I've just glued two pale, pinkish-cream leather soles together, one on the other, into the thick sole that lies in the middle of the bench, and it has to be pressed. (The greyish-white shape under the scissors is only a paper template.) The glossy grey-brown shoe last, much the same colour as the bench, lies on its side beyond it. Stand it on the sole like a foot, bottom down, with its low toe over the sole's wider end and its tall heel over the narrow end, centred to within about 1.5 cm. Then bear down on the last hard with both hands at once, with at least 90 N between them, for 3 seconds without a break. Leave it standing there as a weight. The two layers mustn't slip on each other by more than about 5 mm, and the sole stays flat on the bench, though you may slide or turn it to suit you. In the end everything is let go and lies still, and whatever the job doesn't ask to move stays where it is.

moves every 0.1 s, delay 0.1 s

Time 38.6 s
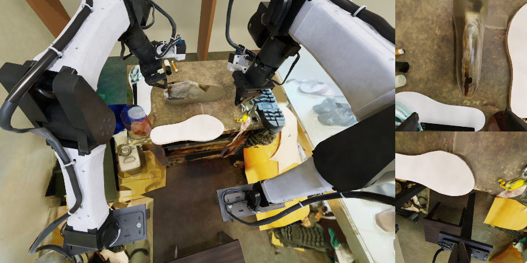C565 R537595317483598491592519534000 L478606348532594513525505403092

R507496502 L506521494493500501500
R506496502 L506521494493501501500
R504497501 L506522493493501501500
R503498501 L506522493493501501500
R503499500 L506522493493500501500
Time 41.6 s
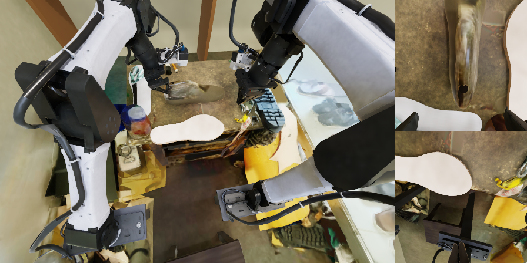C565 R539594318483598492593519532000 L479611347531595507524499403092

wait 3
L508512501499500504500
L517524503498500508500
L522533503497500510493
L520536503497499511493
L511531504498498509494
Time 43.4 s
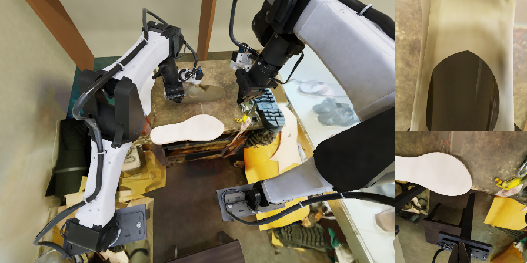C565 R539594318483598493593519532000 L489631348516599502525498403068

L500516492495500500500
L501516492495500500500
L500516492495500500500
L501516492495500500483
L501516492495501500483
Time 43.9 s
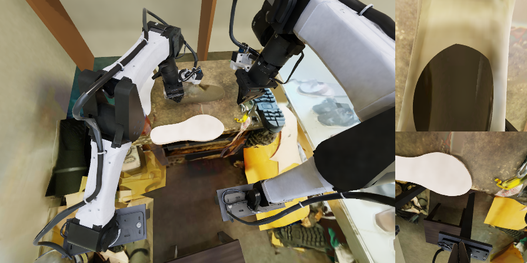C565 R539594318483598493593519532000 L489631348516599502525499403060

L501515492495501500491
L501515491495501500494
L501515492495501499494
L501516491495501500494
L501515491495501500469
L501516491495501500490
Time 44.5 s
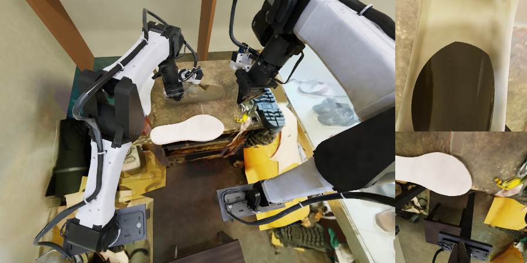C565 R539594318483598493593519532000 L489631349515599503525499403054

L501516491495501500490
L501516490495501500490
L501516490495501500490
L501516490495501500490
L501515490495501500490
L501516490495501500490
L501516490495501500490
L501516490495501500490
L504501492497501497490
L506486494500501495490
L509472495503502493490
L511458497505502490490
L511446496507502489490
L512434496509502488490
L509427495510502487490
L510429499512502487490
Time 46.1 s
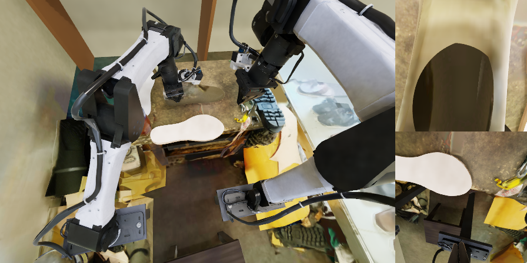C565 R539594318483598493593519532000 L488630346515599500525496403054

L510426500513502487490
L509432497512502487490
L507438496511502488490
L508445497510503489490
L509449499510503489490
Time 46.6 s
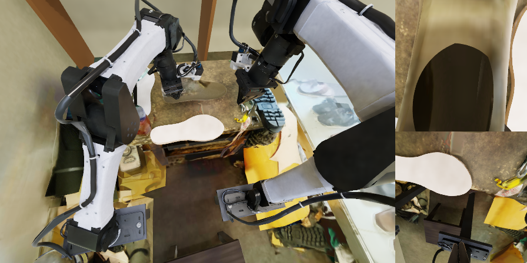C565 R539594318483598493593519532000 L488622344517599502525498403054

L509453500509503489490
L509453500509502489490
L509453500509502489490
L509453500509502489490
L509453500509502489490
L509453500509502489490
L509455500509502490490
L507461501508502491490
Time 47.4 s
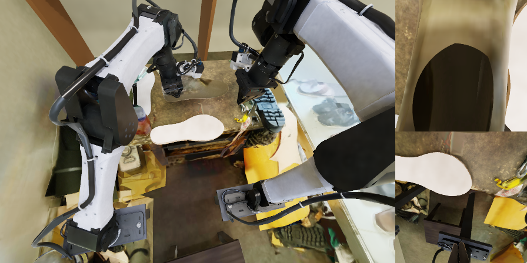C565 R539594318483598493593519532000 L489618344520598504524499403054

L504471501506501493490
L502482502504501495490
L501485502504500497490
L500485502504500497490
L500485502503500497490
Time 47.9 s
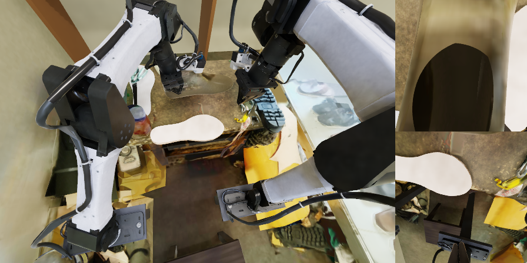C565 R539594318483598493593519532000 L490613344524597507523501403054

L500484503504500497490
L501484503504500497490
L501484503504500497490
L498485488504499497490
L496486474503500498490
L495484467
L496481466503500499490
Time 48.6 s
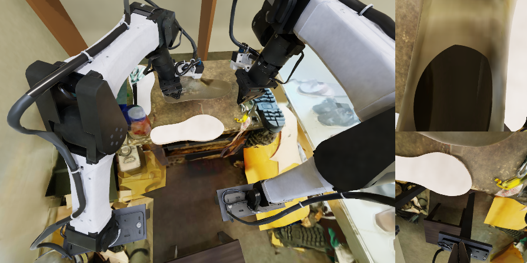C565 R539594318483598493593519532000 L489615338523597505523499403054

L498483466505500500490
L498487468503499500490
L499491466502499501490
L499495468
L498495472502499501490
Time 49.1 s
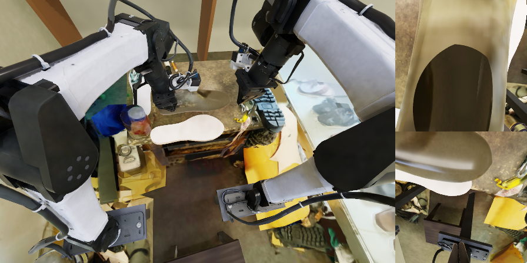C565 R539594318483598493593519532000 L486614324522597505522500402054

R498506500499500500500 L498497477
R496511500 L499499483503499501490
R495515499498500499500 L499501484
R495516497497500499500 L500500488
R495515497496500499500 L501499492
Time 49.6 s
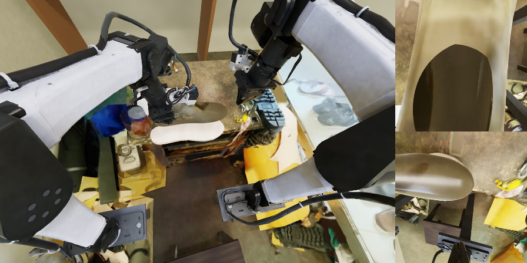C565 R539595318483598493593519532000 L484616314520598504522499402054

R493515497496500499500 L501499495503499500490
R493516497496500499500 L501500496
R492518496496500499500 L501501496
R493516496496501499500 L501499497
R493516496496501499500 L501499497
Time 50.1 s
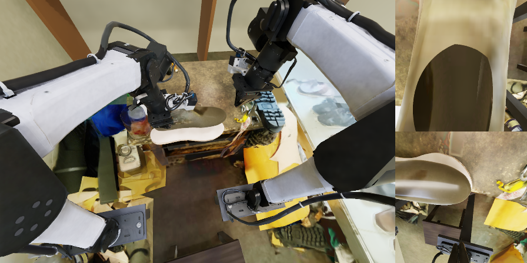C565 R538598318483598492593519532000 L483619311520598504522499402054

R493516497496500499500 L502499499503499499490
R494514497496500499500 L502498500
R494512496496500499500 L503497500
R495511497496500499500 L503495501
R495511497496500499500 L503494501
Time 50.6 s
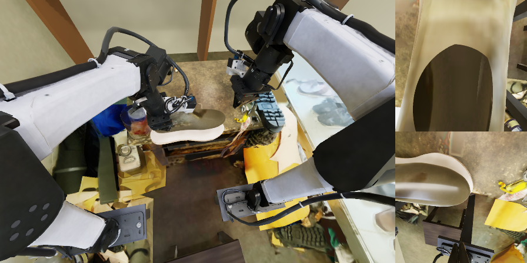C565 R537599318483598492593519532000 L483620310519598504522499402054

R495511497496500499500 L503494502
R495511497496500499500 L503494502
R495511497496500499500 L503494502
R496510498496501499500 L503494502
R498508499497501499500 L503494502
R499505500 L503495501
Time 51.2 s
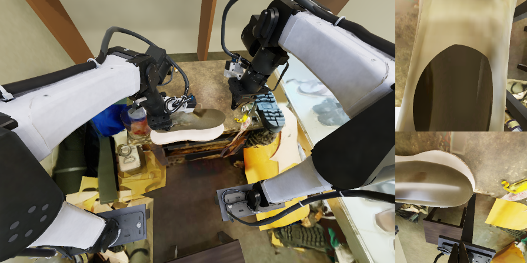C565 R536601317484598489593519532000 L483620310520598505522500402054

R499503500 L502497500
R499502499
R499502499
R500502499
R500502499
R500502500
R500502500
R500502500
R500502500
R500502500
R500502500
R500502500
hold
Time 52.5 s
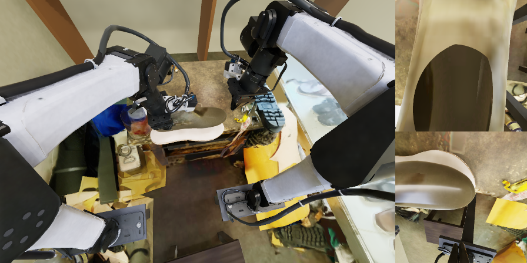C565 R536602317484598489593519531000 L483619310520598506523502403054

hold
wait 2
L499506499499500501490
L497513499498500503490
L496517498498500503490
L495520498497501504490
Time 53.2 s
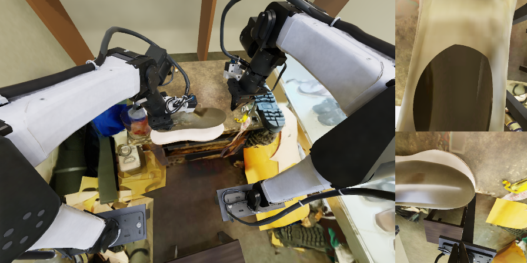C565 R536602317484598488593519531000 L483620310520598507523502403054

R497509499 L496522498497501503490
R494517499 L497522498496500503490
R493522498 L496523497496500503490
R493523498 L495525496494500504490
R494522498 L494525494493500505490
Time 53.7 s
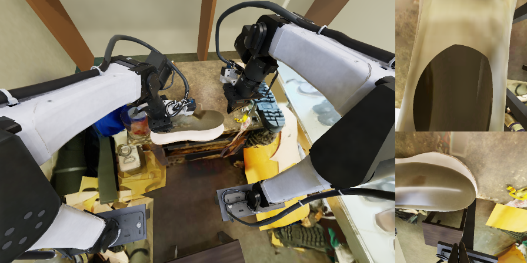C565 R534608317484598489593518532000 L482623310518598507523503403054

R494519497 L493525493493500506490
R495515497 L492523493493500506490
R497508498 L494520495494501505490
R498507498 L494519495494500504490
R498507500 L494519494494500504490
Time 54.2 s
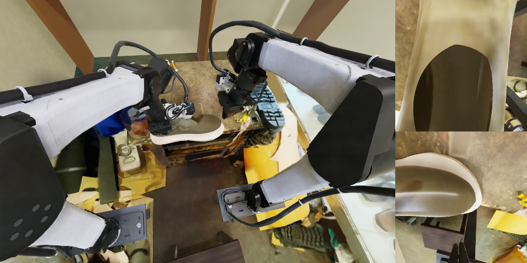C565 R532615317485598489593518532000 L481627309514599505523501403054

R497508499 L493520493493500505490
R497508499 L492520494493500505490
R498505499 L493519494494500505490
R498505499 L492519494493500505490
R498505500 L491520492493500506490
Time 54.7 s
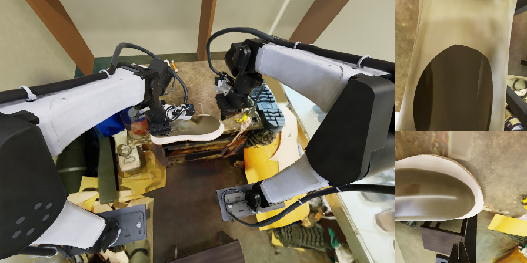C565 R532619317485598489593518532000 L480628308513599504523501403054

R498504499 L492520493493500506490
R499502499 L491520493493500506490
L491520493493500506490
L491520493493500506490
L491520493493500506490
L491520493493500506490
L492519493493500505490
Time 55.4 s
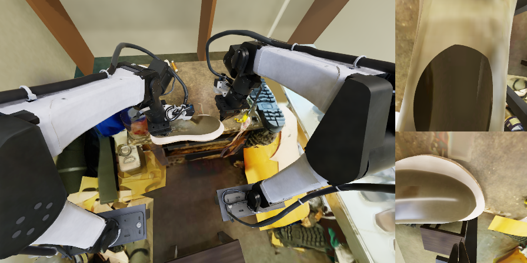C565 R531620317485598489593518531000 L480628308513599504523500403054

L493518494494501505490
L494516495495501504490
L494516495495501504490
R504494502 L499505499499501499490
R508488504 L504494503502500494490
R510484507 L509484505504501491490
R510480512 L515474508506502488490
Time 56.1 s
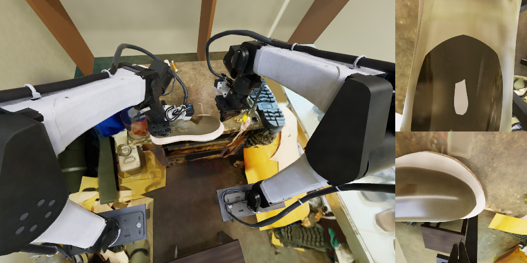C565 R532619316485598487593518531000 L480628308513599503523500403054

R509482514504499502500 L518468509507502487490
R508485512503499501500 L520463510508502486490
R506489509503499501500 L521462512508502487490
R505491509503499501500 L521461514509501488490
R504492508503499501500 L522463516509501490490
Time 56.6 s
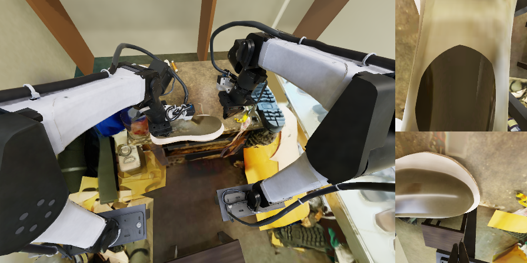C565 R533616317485598487593518531000 L482628308516599502523498403054

R504492508503499501500 L522467516508500491490
R504492508503499501500 L517474512506500493490
R504492508503500501500 L512481509504500495490
R504492508 L508484508503500496490
R504492508 L507486508504500496490
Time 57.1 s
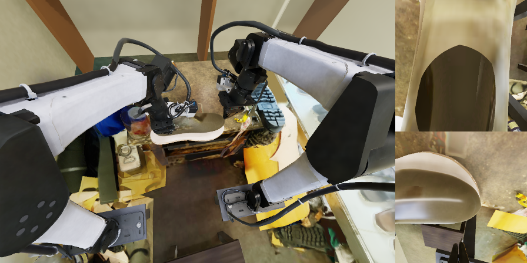C565 R533616317485598487593518531000 L484625309517598503523499403054

R504492508 L506487509504500496490
R504492508 L505489508504500497490
R503493507 L504491507503500497490
R502495504 L503493506502500498490
R501497501 L504492505502500497490
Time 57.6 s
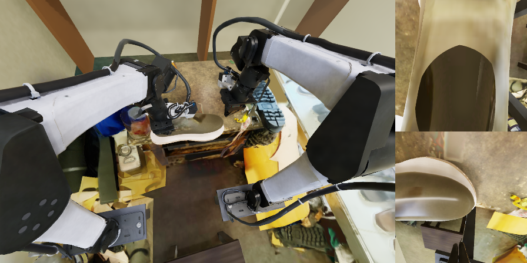C565 R534615319484598489593518531000 L483626309515599502523499403054

R501498500 L505490506503500497490
R501498501 L506489506503500496490
R501498501 L506489506503500496490
R501498501 L506488505503500496490
R501498501 L506489505503500496490
R501498501 L506489505503500496490
L506488505503500495490
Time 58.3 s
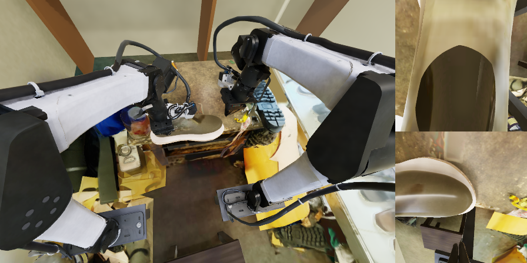C565 R534614319484598489593518531000 L482627309514599502523499403054

L507488505503500495490
L507489505503500495490
L507488505503500495490
L507490506503500495490
L507492507503500494490
L507493507503500493490
L507495506503500493490
R497504498 L507497503502500494490
R494509496 L506498501501500494490
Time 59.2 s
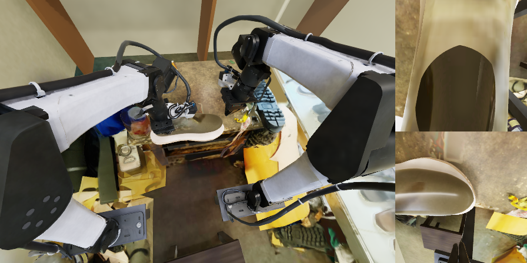C565 R535614319484598489593518532000 L482628309515599503523500403054

R493514494 L505499502501500495490
R492518490 L504500501501500495490
R493515487 L503500501501500496490
R492514487 L502501500500500497490
R492514488 L502502499500501497490
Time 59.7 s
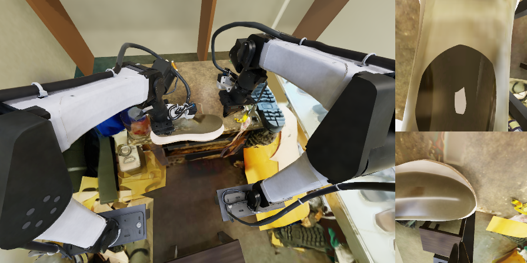C565 R534617319484598490593518532000 L483628309516599503523500403054

R492514488 L501503499
R494511488 L501503499
R494510489 L501504498
R493511489 L500506498499500498490
R493512489 L500507498
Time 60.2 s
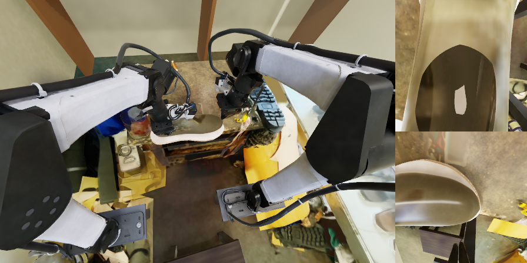C565 R532620318484598490593518532000 L483628309516599504523500403054

R494511488 L500507498
R494510488 L500508497
R495509489 L499508497
R496507490 L499507497
R496506491 L499508497
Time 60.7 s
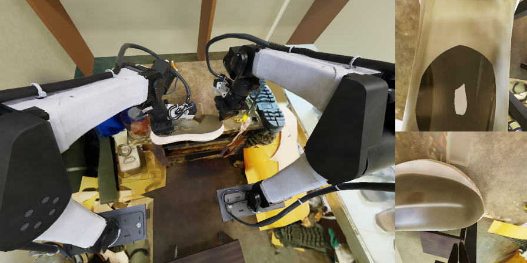C565 R531622318484598490593518532000 L483628309516599504523500403054

R496506491 L500507498
R496506491 L499507498
R496506491 L499507498
R496506491 L500508497
R497504492 L500507498
R499501496 L499507498
R499499498 L499508498
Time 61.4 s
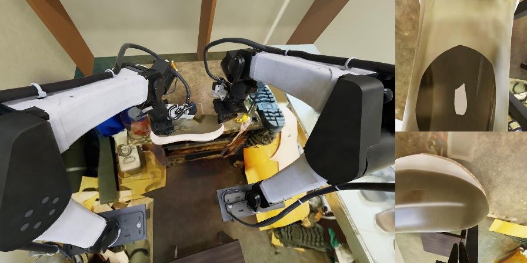C565 R530623316485598488593518531000 L483628309516599504523500403054

L500507498
L500508497
L499508498
L499507498
L500507497
L499507498
L499507498
L499507498
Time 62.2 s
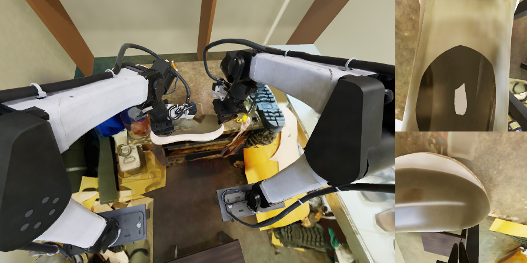C565 R530623315485598488593518531000 L483628309516599504523500403054

L500507498
L500507498
L499507498
R498504500 L500506499499500499490
R497508501 L500504500500500500490
R498508500 L500504500
R498508499 L500504501
